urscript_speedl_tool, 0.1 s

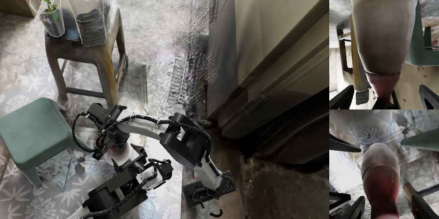R -67 934 244, -12 99 -4, -87 -8 49, 65. L -21 978 196, -60 42 68, -74 1 -67, 94. Camera 1244, 14 91 38, 99 -16 0

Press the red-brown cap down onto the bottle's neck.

speedl(in_tool([0.009, 0.014, 0.012, 0.10, -0.09, -0.14]), a=5) # right
rq_move(81) # right
speedl(in_tool([-0.004, -0.007, 0.050, 0.01, -0.10, 0.01]), a=5) # left
rq_move(0) # left
